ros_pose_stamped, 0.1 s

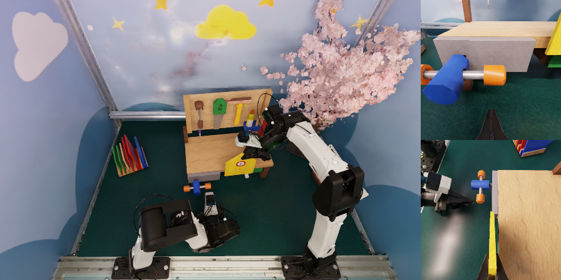R 336 -72 237, -8 68 -73, 99 12 0, 6. L 243 66 63, 98 12 -18, 12 -99 0, 0. Camera -124 68 897, 63 -1 -77, -1 -100 1
right_pose: {position: {x: 0.3360, y: -0.0715, z: 0.2372}, orientation: {x: -0.616, y: -0.695, z: -0.246, w: 0.277}}
right_gripper: {position: 0.0058}
left_pose: {position: {x: 0.2430, y: 0.0656, z: 0.0628}, orientation: {x: -0.766, y: -0.047, z: -0.640, w: 0.040}}
left_gripper: {position: 0.0000}

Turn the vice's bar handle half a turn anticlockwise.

right_pose: {position: {x: 0.3357, y: -0.0712, z: 0.2372}, orientation: {x: -0.616, y: -0.695, z: -0.246, w: 0.277}}
right_gripper: {position: 0.0000}
left_pose: {position: {x: 0.2630, y: 0.0682, z: 0.0633}, orientation: {x: -0.765, y: -0.049, z: -0.641, w: 0.039}}
